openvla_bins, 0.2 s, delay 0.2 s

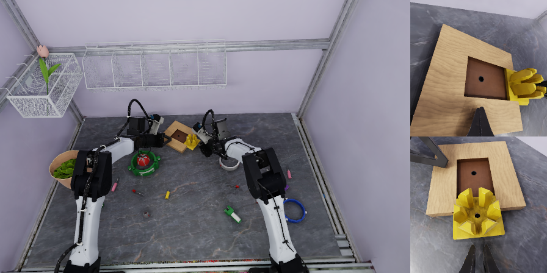R -23 42 1078, -59 7 81, 61 -61 50, 11. L -169 14 1094, 67 -2 74, 74 3 -67, 0. Camera 888, -1 -63 -78

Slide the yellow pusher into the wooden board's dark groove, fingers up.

124 126 129 128 128 128 27 128 128 128 128 128 128 0
